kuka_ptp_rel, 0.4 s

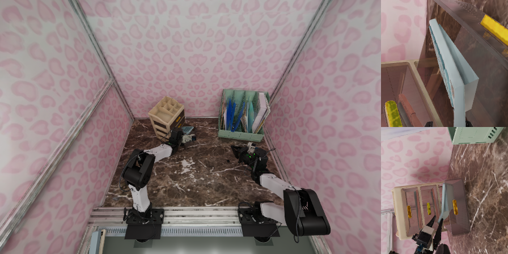R joints 2 72 20 36 -29 83, 346 -212 157, 82 52 -25, -22 -11 -97, 0. L joints -24 108 64 11 -11 73, 483 118 111, 81 -17 -56, -57 -6 -82, 26. Camera -93 40 898, 63 2 -77, 0 -100 -2

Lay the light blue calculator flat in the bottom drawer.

R: PTP_REL {A1 6.61, A2 11.52, A3 3.56, A4 9.12, A5 1.43, A6 0.71}
L: PTP_REL {A1 0.55, A2 -0.77, A3 4.40, A4 -10.10, A5 2.02, A6 -1.16}
L: GRIP(27.3)
